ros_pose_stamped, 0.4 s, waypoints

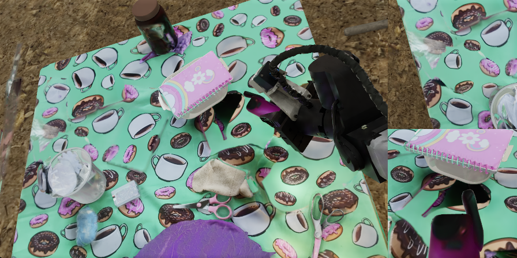R 361 -91 126, 41 76 -49, 89 -46 3, 30. L 278 449 310, 47 1 -88, -1 -100 -1, 93. Camera -1 -204 724, 45 35 -82, 17 -94 -30
right_pose: {position: {x: 0.3609, y: -0.0913, z: 0.1262}, orientation: {x: -0.736, y: -0.453, z: -0.436, w: 0.251}}
right_gripper: {position: 0.0304}
left_pose: {position: {x: 0.2781, y: 0.4487, z: 0.3101}, orientation: {x: -0.971, y: 0.004, z: -0.241, w: 0.005}}
left_gripper: {position: 0.0932}

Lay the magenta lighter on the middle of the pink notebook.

right_pose: {position: {x: 0.4455, y: 0.0446, z: 0.1220}, orientation: {x: -0.748, y: -0.479, z: -0.381, w: 0.257}}
right_gripper: {position: 0.0204}
left_pose: {position: {x: 0.2780, y: 0.4487, z: 0.3101}, orientation: {x: -0.971, y: 0.004, z: -0.241, w: 0.005}}
